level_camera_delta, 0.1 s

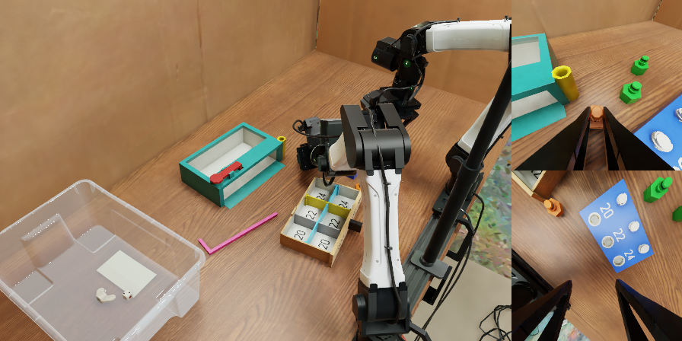R 363 642 915, -8 100 -3, -33 1 94, 60. L 137 733 915, -30 50 81, 93 -3 37, 18. Camera 779, 0 66 75, 100 0 0

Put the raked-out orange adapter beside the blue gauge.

R500500500500500500501 L498505494498499502482
